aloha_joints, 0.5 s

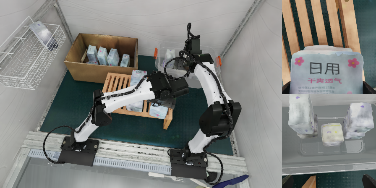R joints 12 97 96 -51 11 13, 443 -236 257, 63 -7 -77, -8 -100 2, 91. L joints -68 128 138 -88 -19 -55, 223 -113 217, 38 -8 -92, -19 -98 0, 91. Camera -167 -34 879, 53 3 -85, 11 -99 3
[-1.187, 2.230, 2.413, -1.529, -0.329, -0.959, 0.99, 0.210, 1.697, 1.678, -0.890, 0.197, 0.220, 0.99]

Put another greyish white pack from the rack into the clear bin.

[-1.174, 2.275, 2.406, -1.521, -0.282, -0.942, 0.99, 0.210, 1.697, 1.678, -0.890, 0.197, 0.220, 1.00]
